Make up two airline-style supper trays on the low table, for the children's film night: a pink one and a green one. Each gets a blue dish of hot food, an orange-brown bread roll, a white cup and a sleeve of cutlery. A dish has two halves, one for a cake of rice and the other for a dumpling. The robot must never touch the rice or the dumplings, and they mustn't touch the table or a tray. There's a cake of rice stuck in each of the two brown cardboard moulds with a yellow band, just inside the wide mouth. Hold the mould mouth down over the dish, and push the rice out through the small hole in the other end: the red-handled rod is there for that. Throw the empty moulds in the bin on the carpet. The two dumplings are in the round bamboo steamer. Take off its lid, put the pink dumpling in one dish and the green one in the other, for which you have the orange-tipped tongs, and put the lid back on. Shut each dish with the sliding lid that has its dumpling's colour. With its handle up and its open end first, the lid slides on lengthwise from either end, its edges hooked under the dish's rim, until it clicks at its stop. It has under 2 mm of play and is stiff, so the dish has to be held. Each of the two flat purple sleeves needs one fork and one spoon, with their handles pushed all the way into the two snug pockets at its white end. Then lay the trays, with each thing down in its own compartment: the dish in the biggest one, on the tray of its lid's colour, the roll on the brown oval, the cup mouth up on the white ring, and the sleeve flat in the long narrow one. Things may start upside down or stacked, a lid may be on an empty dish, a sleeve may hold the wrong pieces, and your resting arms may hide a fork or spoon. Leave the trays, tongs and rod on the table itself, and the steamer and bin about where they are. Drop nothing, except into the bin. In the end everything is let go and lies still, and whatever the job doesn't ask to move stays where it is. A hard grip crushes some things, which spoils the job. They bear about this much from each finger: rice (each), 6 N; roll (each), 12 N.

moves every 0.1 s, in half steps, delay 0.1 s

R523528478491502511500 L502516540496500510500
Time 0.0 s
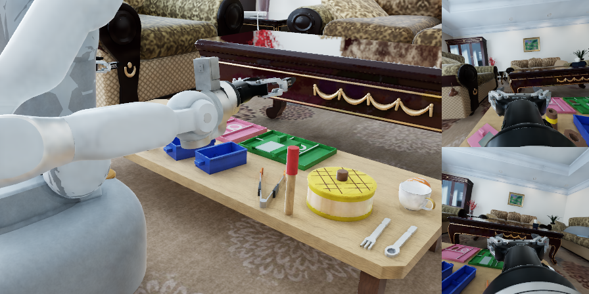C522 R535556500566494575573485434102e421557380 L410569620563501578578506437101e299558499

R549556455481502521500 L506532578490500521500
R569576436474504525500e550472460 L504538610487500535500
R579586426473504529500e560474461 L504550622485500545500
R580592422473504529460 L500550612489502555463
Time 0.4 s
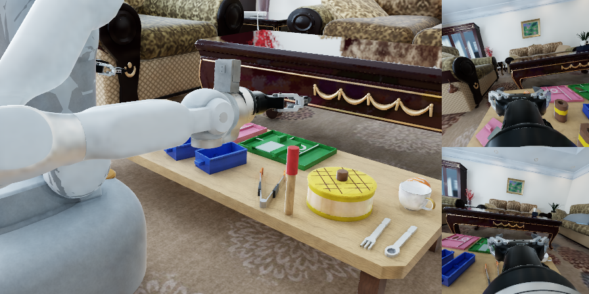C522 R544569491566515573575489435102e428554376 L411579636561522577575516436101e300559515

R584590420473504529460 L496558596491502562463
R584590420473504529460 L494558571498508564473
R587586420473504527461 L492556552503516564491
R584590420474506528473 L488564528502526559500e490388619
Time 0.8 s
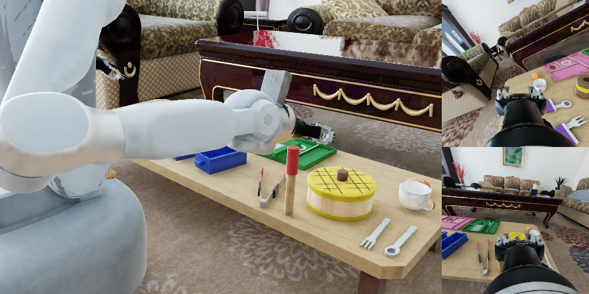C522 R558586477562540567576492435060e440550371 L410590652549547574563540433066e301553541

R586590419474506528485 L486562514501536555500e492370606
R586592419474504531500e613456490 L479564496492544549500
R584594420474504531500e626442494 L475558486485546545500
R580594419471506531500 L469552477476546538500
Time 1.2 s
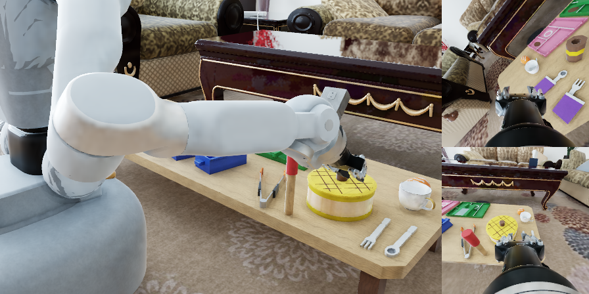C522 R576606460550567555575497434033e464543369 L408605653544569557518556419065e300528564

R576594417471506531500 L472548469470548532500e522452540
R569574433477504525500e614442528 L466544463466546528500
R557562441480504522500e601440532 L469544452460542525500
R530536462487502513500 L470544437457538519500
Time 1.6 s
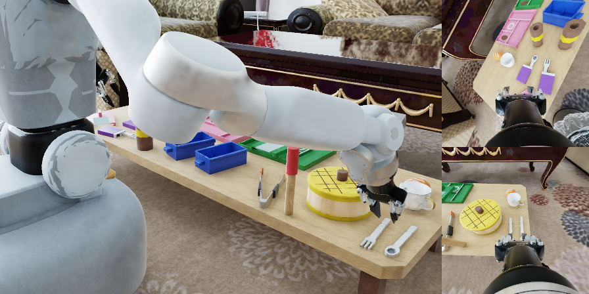C522 R590623447536584541574501433032e486533373 L402615643540589521475533409065e304520572

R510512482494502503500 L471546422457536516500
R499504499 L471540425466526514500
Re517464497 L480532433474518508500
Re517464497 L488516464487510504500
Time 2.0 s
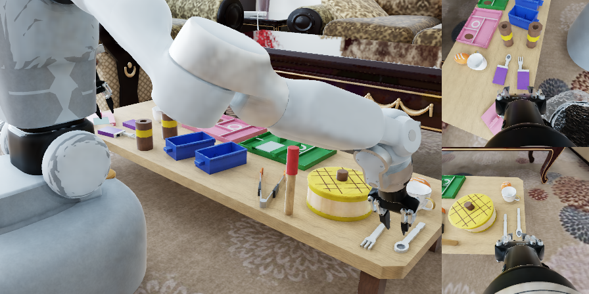C522 R593626444534586537573501432032e492529375 L396624626531594487451504413065e310529574

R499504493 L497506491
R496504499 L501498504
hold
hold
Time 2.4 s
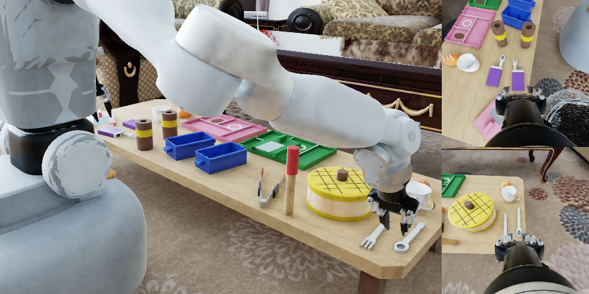C522 R593626443533587537574500432032e494526375 L395625623529594483449500414065e311530574

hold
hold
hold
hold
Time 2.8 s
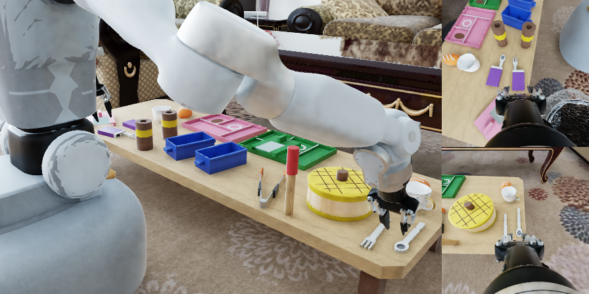C522 R593626444534587537574500432032e495526375 L395625623529594483449500414065e312531574

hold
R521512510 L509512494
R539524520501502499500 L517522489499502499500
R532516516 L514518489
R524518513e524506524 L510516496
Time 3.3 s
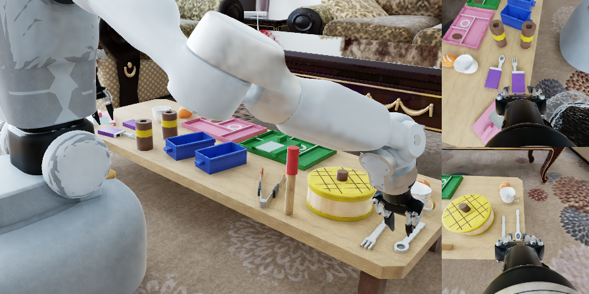C522 R597629446534586537573500432032e497529378 L397628622529594482448500415065e313533574

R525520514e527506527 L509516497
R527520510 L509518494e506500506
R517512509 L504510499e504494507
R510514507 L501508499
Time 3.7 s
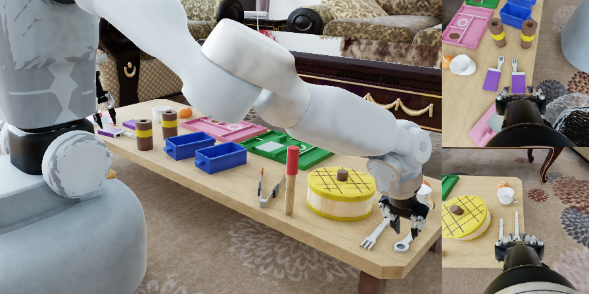C522 R601632448534586537573500432032e501531383 L399631621529594482448500415065e314534575

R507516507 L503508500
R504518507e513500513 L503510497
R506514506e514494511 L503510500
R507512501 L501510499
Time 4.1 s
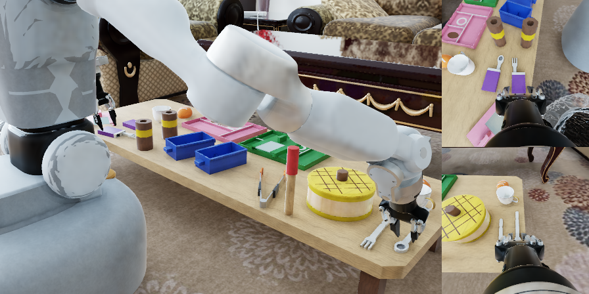C522 R602635450534586537573501432032e502533385 L400633621529594482448500415065e314534575

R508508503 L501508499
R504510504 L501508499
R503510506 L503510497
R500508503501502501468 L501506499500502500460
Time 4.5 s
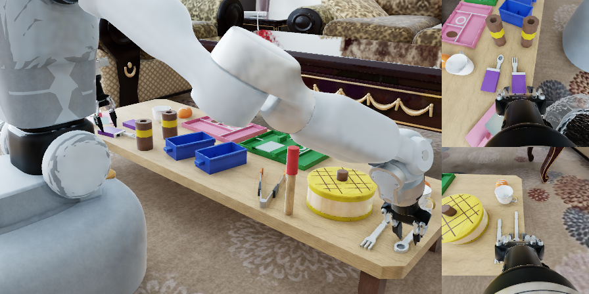C522 R604636450535586537573500432032e504533387 L400634621529594482448500415065e315535575

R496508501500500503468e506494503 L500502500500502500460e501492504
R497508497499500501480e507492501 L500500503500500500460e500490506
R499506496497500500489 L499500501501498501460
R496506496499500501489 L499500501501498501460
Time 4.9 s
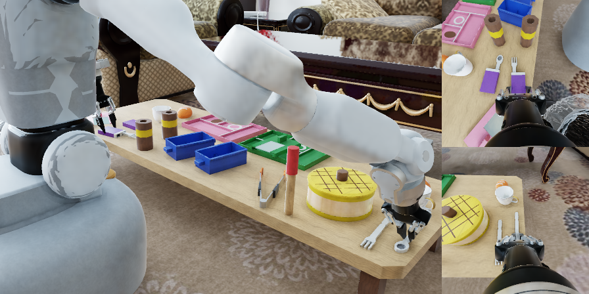C522 R604637451534586538573501432012e504533387 L400635620529594482447500415052e315535576

R496506496499500501489 L500500500500500500460
R496506496
R497506497
R497506497
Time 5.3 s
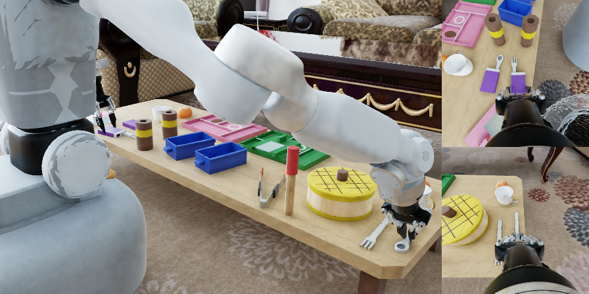C522 R604637451534586538573501432013e504533387 L400635621529594482447500415052e315535576

R497506497
R496506496
R496506496
R497506497
R497506497
R497506497
R497506497
R497506497
R497506497
R497506497
R497482497 L500476500
R497458497 L500452500
R490426513 L496420487
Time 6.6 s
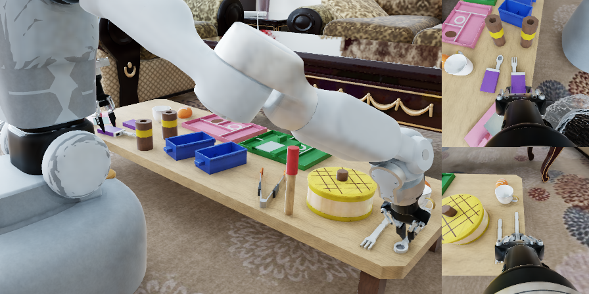C522 R603636450533587536573501431013e504530386 L400632620529594482448499415052e314532576

R484404532 L490404473
R454402559499482496490 L485390453503502497490
R431406578494468494490e516384485 L487382440
R415418594492452494490e520396497 L488380431503502500490
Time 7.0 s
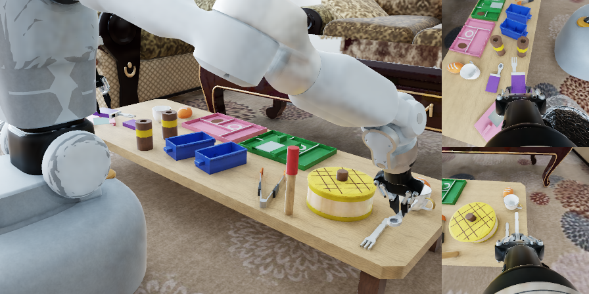C522 R597620456532587536577498436013e505517381 L398612614531594483449501414052e306514574

R407436594487440493490 L495386426
R413450591489436491490 L500392419503502500490
R423454587493436490490 L508392417e496358450
R428462581496436490490 L518396410504502499490
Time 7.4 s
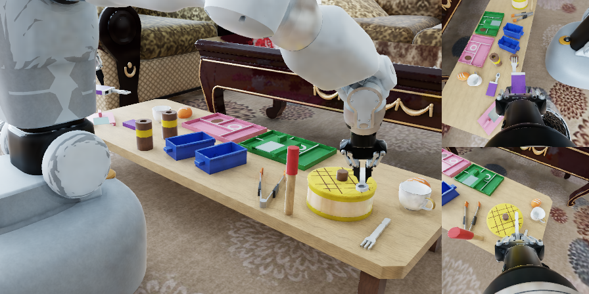C522 R579609471521590538596489474013e507505381 L398588600532593485450503413052e302482568

R428468581496434490490 L527402407504500496490
R431472578499436490490 L539412400504500496490
R433472580502436490490 L548418400504500496490
R433476574502434490490 L565428395506502494490
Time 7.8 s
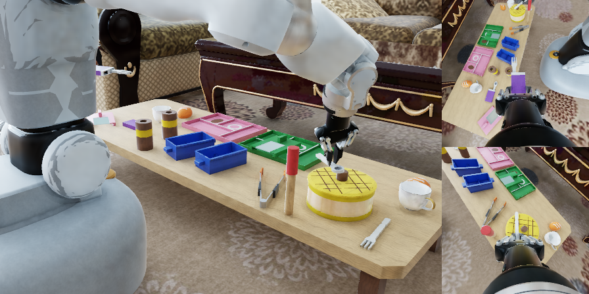C522 R564606485508591541596482521013e508511383 L404569582535593488452506412052e300466558

R433476577504434490490 L573440398507500493490
R434480576507436487490 L586458394507500490490e522498531
R430482577509434489490 L595472396507500490490e549492559
R421486580510434490490 L593498401507502493490
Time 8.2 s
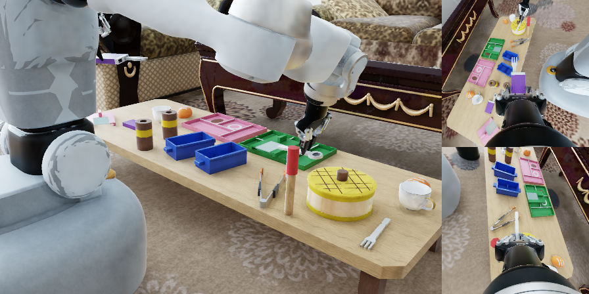C522 R550604498495590542574475563013e511521389 L421558563540591494457513411052e304464560

R421488585511436489490 L602512404507502493490
R414496587511442489490 L601536412507500493490e687388560
R410498591513448490490 L604550421507502493490e727378535
R420506575509466494490 L593572440509500497490
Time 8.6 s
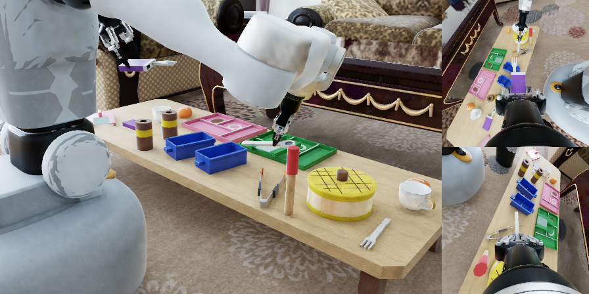C522 R533604514483589543538466586013e513531398 L443561546547588500461521410052e332453574

R437510561506484497490e500544540 L595580449509498494490
R468504534504494499490 L592592460506498494490
R490494513 L591598467504498493490
R506490503 L585606484506496492490
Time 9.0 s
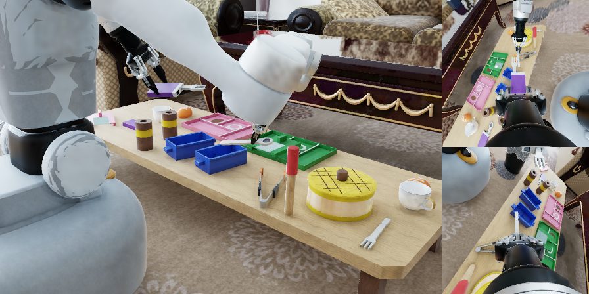C522 R522607524479588544528463589013e514539405 L463577539552585508465529411052e378449579

R504490501 L578612491506496492490
R504490501 L571614504504496493490e606632522
R506490503 L566612511504496493490e572642525
R503492503 L552594513503494494490
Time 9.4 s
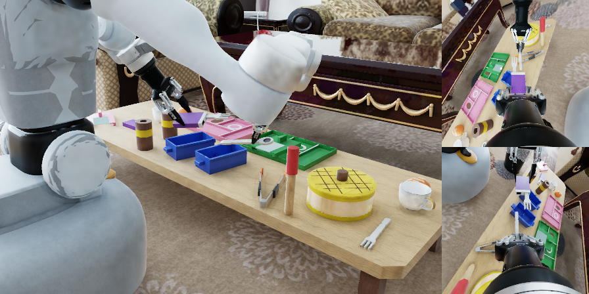C522 R522607524479587544527462588013e514538405 L479599539557581514470536412052e405470582

R501494501e506488500 L541576510503496494490
Re506488500 L521540507e507560510
L506516500e491534514
L504500496
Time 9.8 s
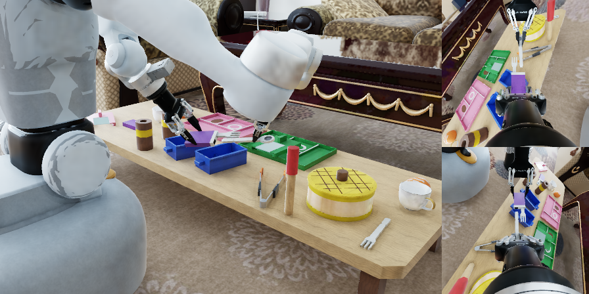C522 R523606524480587544527461588013e514537405 L485611542559579517473539412052e412486584

L504498496
L503498497
L503498497
hold
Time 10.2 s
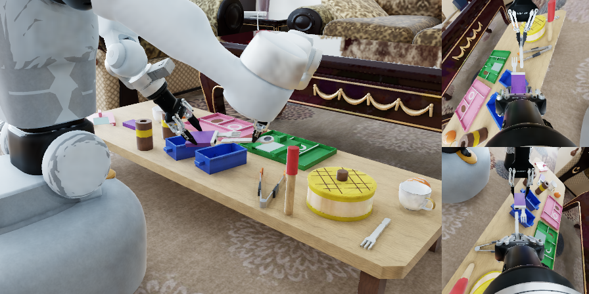C522 R523606524479587544527462588013e514537405 L486611541559579517473539412052e411487585

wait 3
R493502504
R483502508
R479502510
R480504508
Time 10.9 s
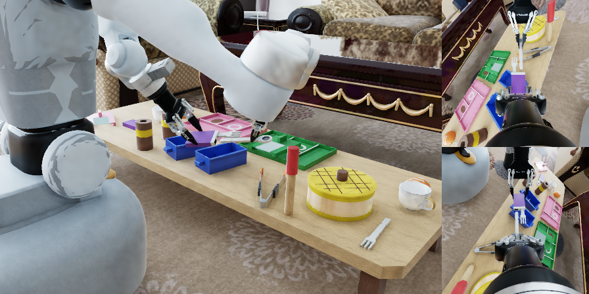C522 R522606525480587544528462588013e514537405 L486611541559579516473539412052e411487585

R487504504
R487504504
R487504507
R489504506
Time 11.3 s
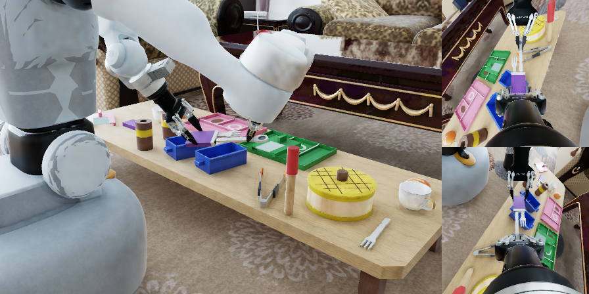C522 R519606526480587544527461588013e514538405 L486611541559579516473539412052e411487585

R487504504
R486504505
R487504504
R491502503
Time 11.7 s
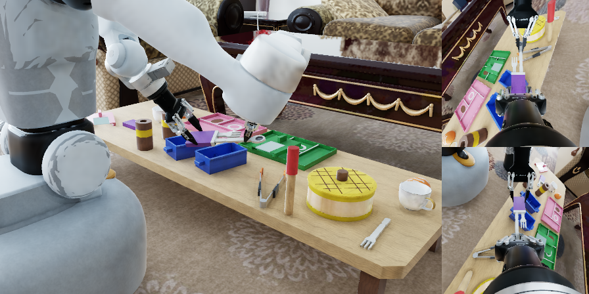C522 R517607526480587544527462588013e514539406 L486611541559579516473539412052e411487585

R494500503
R494500503
R494500503
R496500501
R496500501
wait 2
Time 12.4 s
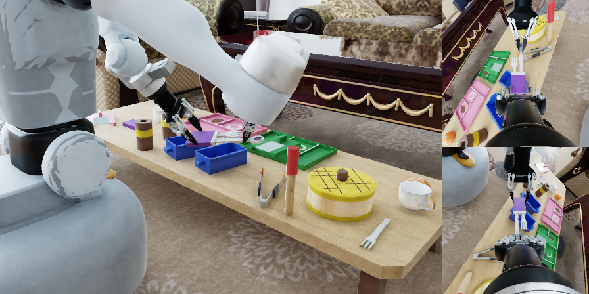C522 R516607527480587544527462588013e514539406 L486611541559579516473539412052e411487585

R484502507
R470506512
R464508515
R466508514
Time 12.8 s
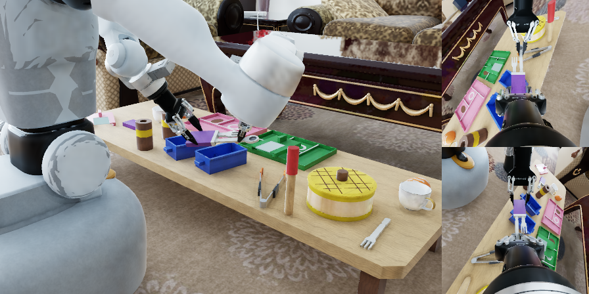C522 R513608528479587544527462588013e513540407 L486611541559579516473539412052e411487585

R467510512
R467510512
R481506510
R483504508
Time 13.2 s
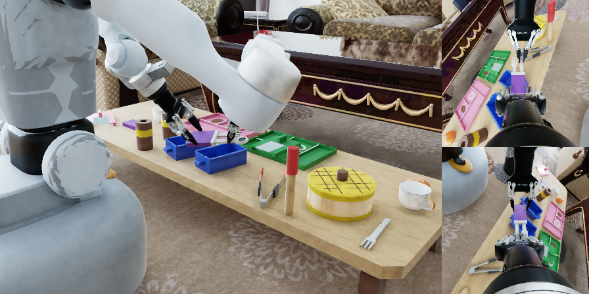C522 R505609531479587544527462588013e513543408 L486611541559579516473539412052e411487585

R484504510
R481504510
R491504506
R494502506
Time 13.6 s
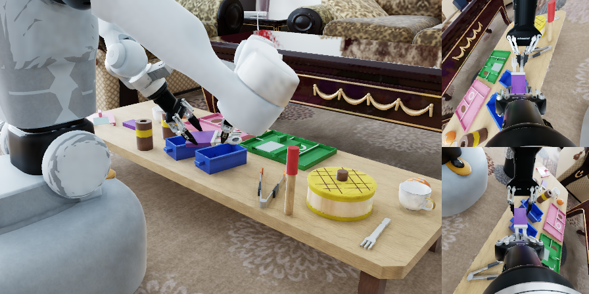C522 R501610532479587544527462588013e512545410 L486611541559579517473539412052e411487585

R491504506
R491504506
R494504506
R491504506
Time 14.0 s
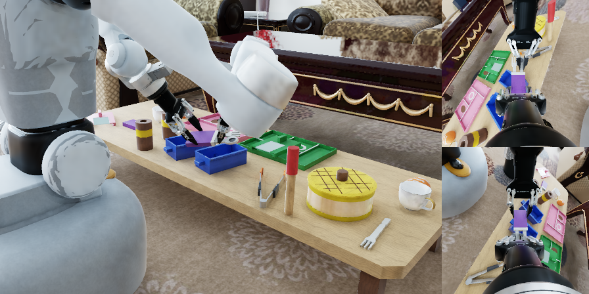C522 R499611533479587544527462588013e512546410 L486611541559579517473539412052e411487585

R491504506
R494502503 L503498497
R494500503 L504498496
R497500503 L504498496
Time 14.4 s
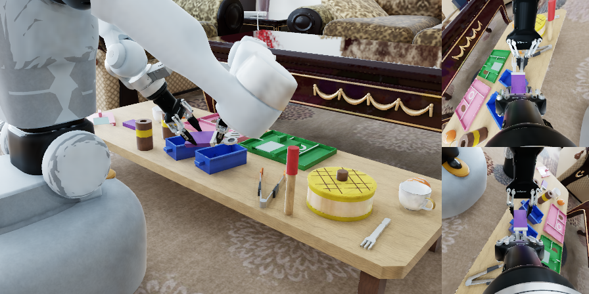C522 R499611534480587544527462588012e512546411 L485612542559579517473539412052e411487585

R497500503 L504498496
R497500503 L504496496
R497500503 L504496496
R497500503 L503498497
R497500503 L503498497
R497500503 L503498497
R497500503 L503498497
R497500503 L503498497
R497500503 L503498497
R497500503 L503498497
R497500503500500500514 L503498497
R497500503500500500510 L503498497
R496500501500500500507 L503498497
L497502503
L497502503
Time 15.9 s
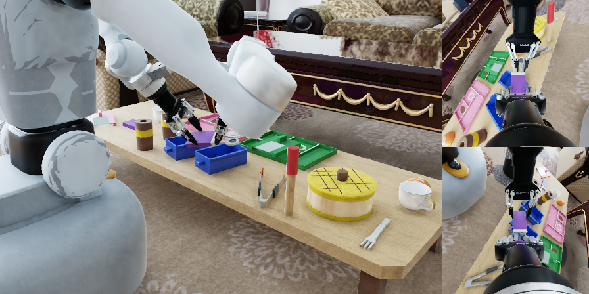C522 R498611534480587544527462588021e512546411 L486611541559579516473538412052e411487585

hold
R506478489
R512456478
R519444476
R520448478
R516470487
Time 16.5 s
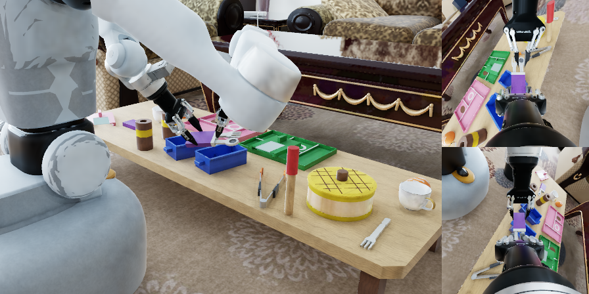C522 R499603530479587544527462588021e513542408 L486611541559579516473538412052e411487585

R511488497
R506498497
R507498499
R507500499
R509500497
R507500499
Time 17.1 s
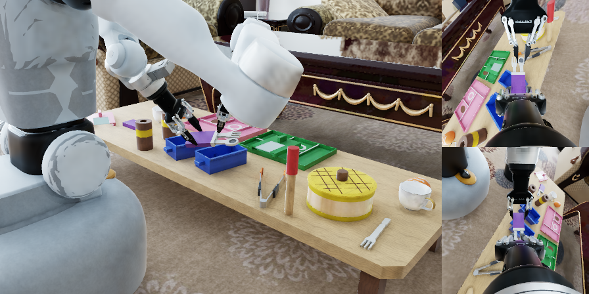C522 R499601529479587544527462588021e513540407 L486611541559579516473539412052e411487585

R504500499
hold
hold
R520490480 L514500534494486503490
R539480462 L528500565487470504490
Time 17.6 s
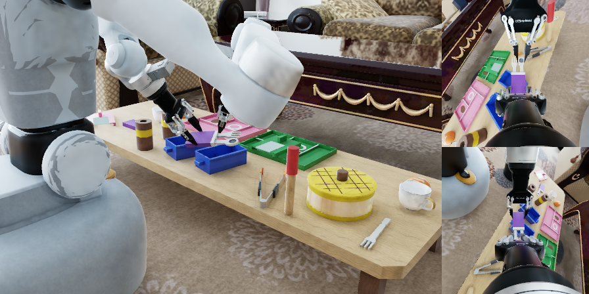C522 R501600529480587544527462588021e513539406 L485612542558580516474537411052e410487585

R554474453 L548494598484460501490e454522531
R556474448 L554496610482456501490e456530529
R550476454 L552502617480448503490
R541480462 L554504615480448503490
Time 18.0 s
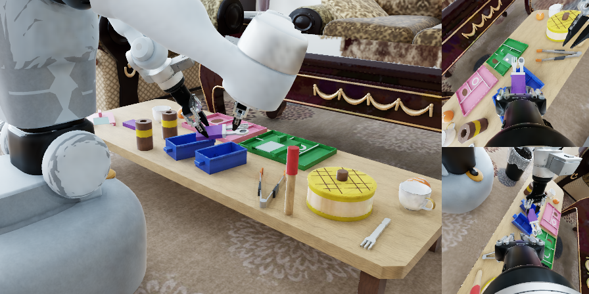C522 R511595519480587544527462588021e513531398 L493613561549584522501525403052e403491590

R521490479 L557506615479448501490
R507498493 L555508619480446503490
L555512619480448503490
L557516615480450503490e526550489
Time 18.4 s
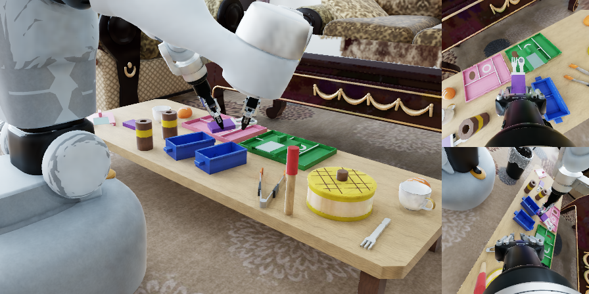C522 R515593515480588544527462588021e513526394 L502615584536590525537511408052e404496590

L551526612483454503490e534556483
L548532604484458501490
L536538580487468501490
L528540563492474500490
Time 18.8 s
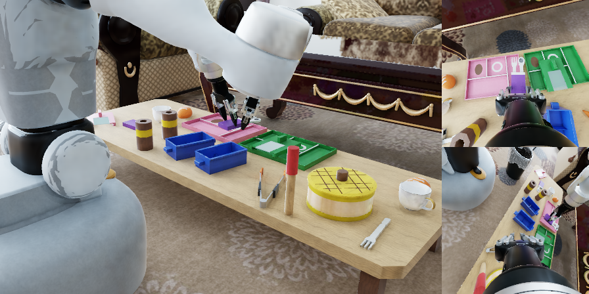C522 R515593515480587544527462588021e513526394 L511621605526594523563502422052e411506586

L515526530494486500490
L507506510
L506496500
L506498497
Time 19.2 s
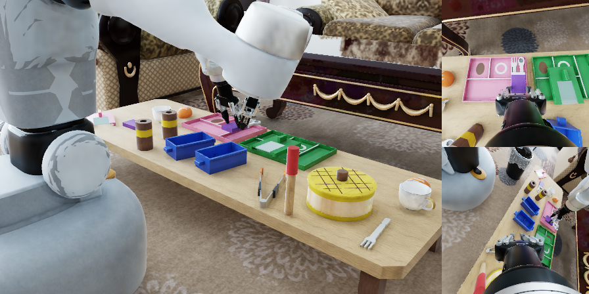C522 R515593515480587544527462588021e513526394 L513626611524595522569500428052e415512583

L506498497
L504498496
L503498497
hold
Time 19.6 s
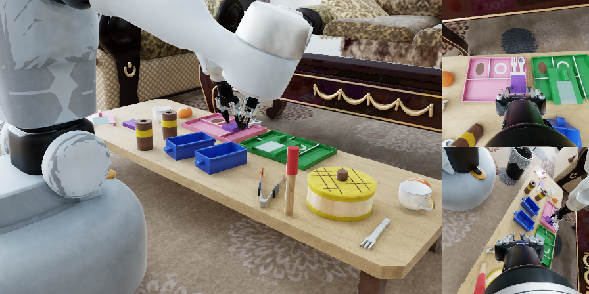C522 R515593515480587544527462588021e513526394 L513626610524595522569499428052e415512583

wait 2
L501516496
L501534493
L497544494
L494538500500498503490
L497522506
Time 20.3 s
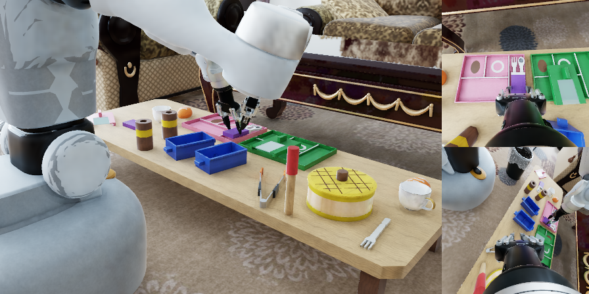C522 R515593515480587544527462588021e513526394 L514631609524595521569499428052e417515581

L496516504
L496510504501500501514
L497506503501500501505
L497502503
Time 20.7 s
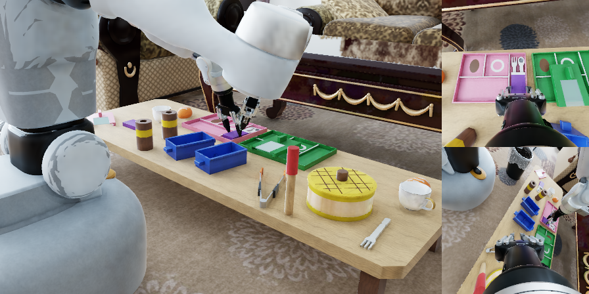C522 R515593515480587544527462588021e513526394 L514633609524595522570499428055e418517580

L496504499
L496504499
L497504500
hold
hold
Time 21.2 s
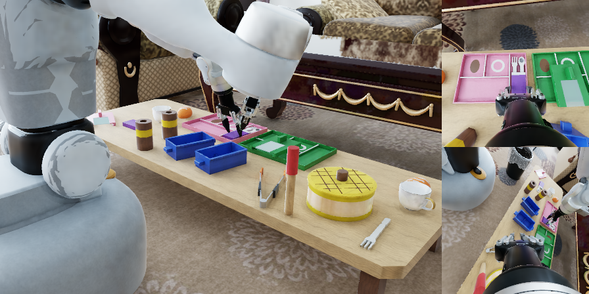C522 R515593515480587544527462588021e513526394 L514634609523595522570499428057e418517580

hold
hold
hold
R538490499504514499500 L493466493
R575480497506528497500 L485434487
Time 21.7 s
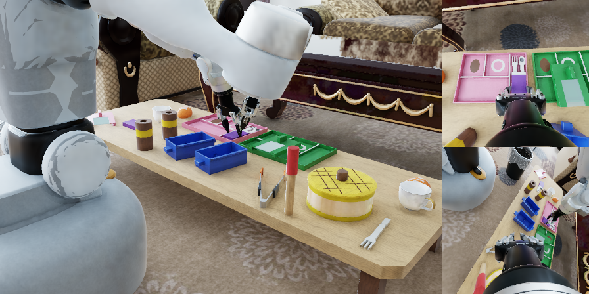C522 R515593515480587545529461588021e513525393 L513633609523595522570500428057e416516581

R611480473507542496500 L467404498499512496500
R619484453507550496500 L446398505500524494500
R620498428504554496511 L411412526501534496500
R611504422506554497511 L395426527500544494500
